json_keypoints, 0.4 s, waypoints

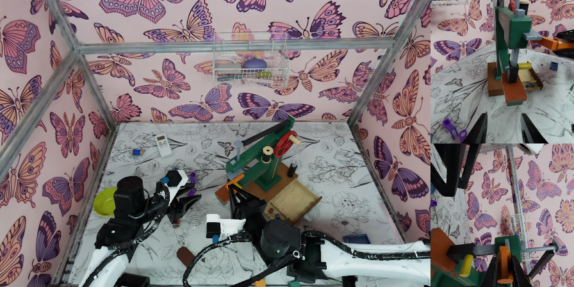R 208 32 303, 89 46 -3, 10 -13 99, 14. L 235 140 250, 51 -82 -25, -85 -53 1, 38. Camera -108 70 880, 64 1 -77, 0 -100 -2
{"right": {"points": [101.9, -23.3, 306.3, 206.8, 34.0, 286.2, 210.2, 29.6, 319.8]}, "left": {"points": [173.7, 238.2, 280.1, 210.3, 124.2, 249.9, 259.5, 154.9, 249.3]}}

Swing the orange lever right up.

{"right": {"points": [110.4, -35.7, 350.3, 214.3, 23.9, 338.4, 219.8, 14.4, 355.1]}, "left": {"points": [173.7, 238.2, 279.8, 210.4, 124.3, 249.6, 259.0, 154.6, 249.0]}}
